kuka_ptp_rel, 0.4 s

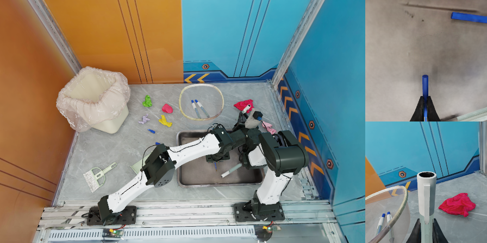R joints 4 105 21 83 7 19, 413 -289 139, 100 -3 -3, -4 -95 -31, 14. L joints -65 147 136 -75 -8 -70, 234 -146 41, 14 1 -99, 9 -100 0, 5. Camera -120 -8 912, 55 1 -84, -2 -100 -2

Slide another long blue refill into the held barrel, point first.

R: GRIP(0.0)
L: PTP_REL {A1 2.60, A2 -10.37, A3 -12.33, A4 13.17, A5 0.69, A6 10.70}
L: GRIP(0.0)
